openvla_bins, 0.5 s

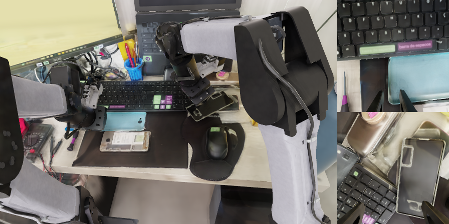R 84 -61 680, 29 36 89, 56 69 -46, 83. L -214 30 680, 11 19 98, 99 5 -12, 25. Camera 561, -5 -64 -77

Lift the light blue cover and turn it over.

145 142 136 118 137 134 232 128 128 128 128 128 128 65
